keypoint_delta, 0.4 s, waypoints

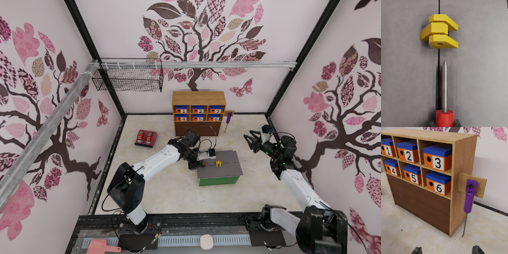R 308 634 476, -58 14 81, 81 -1 58, 43. L 71 750 364, 58 82 2, 7 -3 -100, 14. Camera 890, 1 77 64, 100 -1 0

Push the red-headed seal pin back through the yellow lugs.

R500500500496500497504500503 L505498502500501513499499503
